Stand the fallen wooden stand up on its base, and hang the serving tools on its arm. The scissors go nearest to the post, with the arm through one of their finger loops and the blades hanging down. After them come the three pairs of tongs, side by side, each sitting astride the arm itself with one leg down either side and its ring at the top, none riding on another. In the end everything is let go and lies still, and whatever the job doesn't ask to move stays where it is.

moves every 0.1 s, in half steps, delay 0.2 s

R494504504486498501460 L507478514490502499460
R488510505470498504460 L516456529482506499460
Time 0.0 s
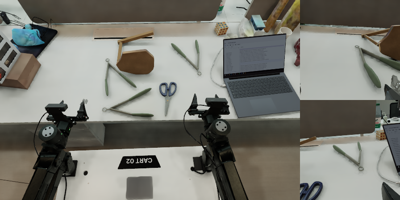C562 R560672350499503600600508501090 L417677344506509599599491495090

R488508505470498506471 L521442547482506497472
R492510504472500504490 L523450559480506495490
R490510503474500503500 L523460561478506495500
R488508503476502503500 L520470565480504493500
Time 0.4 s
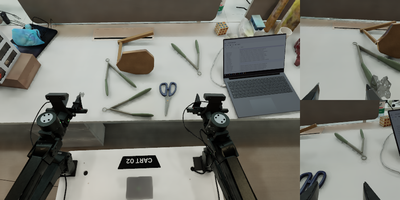C562 R558674351497520598600510501049 L419671350508523597599491494049

R490510503476502503500 L520486567476502493500
R490510503476502505500 L518494567476500493500
R488510503476502505500 L518498569476498493500
R486510505474502503500 L518504571476498491500
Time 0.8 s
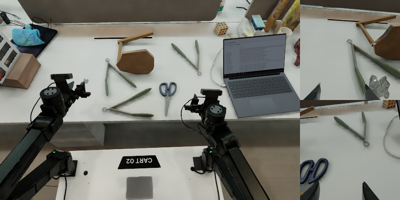C562 R555677351496537593599511500048 L424667363511538592599486493047

R488510503474502503500 L516508567476498491500
R486512503476504501500 L516512565478498491500
R482514501476504501500 L514516567478498491500
R484512503476504501500 L512518565478496491500
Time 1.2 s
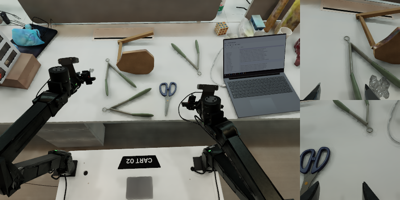C562 R552679352496552585599511498048 L427668377513552585598481497047

R484510503476504503500 L514520565480496491500
R480512501474504501500 L516522565480496491500
R478514499474504501500 L516522563480496491500
R478514501476504501500 L519522561482496491500
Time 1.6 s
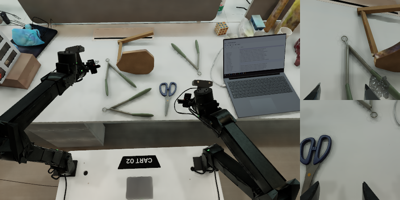C562 R548682353497566575599511495048 L430672391514562577597476502047

R476516501476506499500 L521524561484496493500
R474514501476504499500 L521526559484496493500
R472514498474506499500 L523526557486496493500
R468516498474506499500 L529526558486498493500
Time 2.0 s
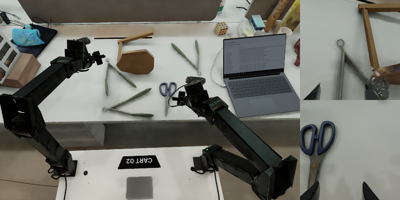C562 R544685354498577564599509492048 L433677402515569571596472507047

R466518496474506499500 L531526554488500493500
R460518496474504499500 L535526552490500493500
R456518496474504499500 L537526550492500494500
R458518494476506499500 L537524546492500494500
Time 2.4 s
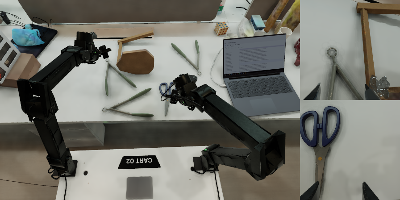C562 R536689354501587549599506488048 L439683416517574565594469511047

R474512495484506499500 L522514527494500496500
R478510493486504499500 L519510519
R476510493486502499500 L521508521
R474510493488502499500 L523512519498500498500
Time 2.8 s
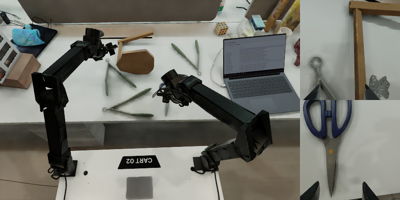C562 R529692354502593537599503485048 L445688424520576561593466512047

R480508493490504497500 L515512515
R484506493492504498500 L511506513
R488506493492502498500 L509502511500500498500
R490504495492502500500 L510502509
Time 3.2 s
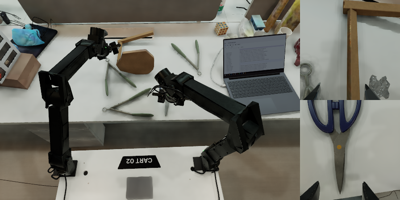C562 R524694354503595530599502484048 L449691427521577561593465512047

R490504495494502500500 L509502511
R490504493494502498500 L510502509
R490502493494500498500 L510504507498502500500
R496500496 L506500504
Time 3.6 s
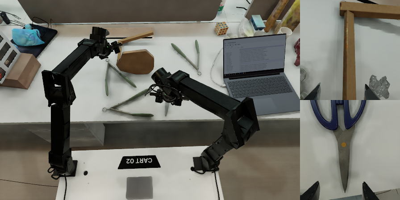C562 R522695353504596527599501483048 L451692430521577561593465512047

R500500496
R502500496 L500496498
R502498496 L500494498
R502498496 L500496498
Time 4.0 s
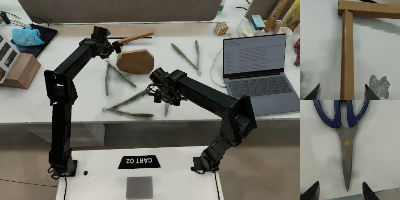C562 R520695353504597525599500483048 L452693430521577560593465512047

R502498496 L500496500
R500498496 L500496500
L500496500
hold
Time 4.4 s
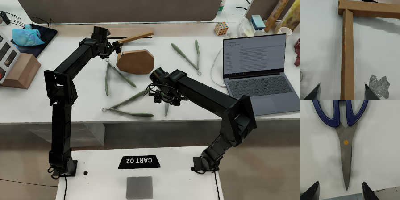C562 R521695353504597525599500483048 L451693430521577560593465512047

hold
hold
L509516515500500500490
L518536529500500498490
L517538521500502500494
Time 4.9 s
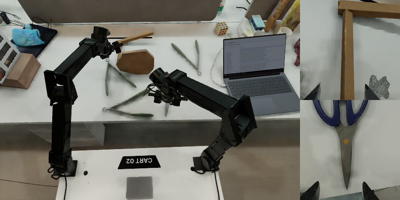C562 R521695353504597524599500483048 L451693430521577560593465512047

L513538519
L511526527
L511530527
L509532519
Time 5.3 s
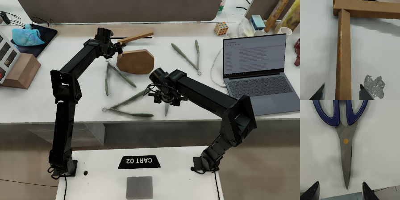C562 R520695353504597524599500483048 L454698434522577560593465511037

L509524515
L507518512
L506518508
L504520508
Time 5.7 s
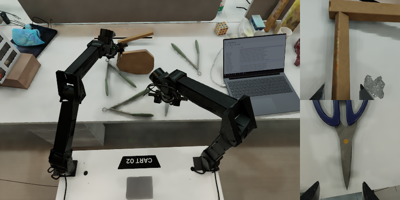C562 R521695353504597524599500483048 L456703439523576560593464511037

L504520508
L504520508
L504516506
L502512502
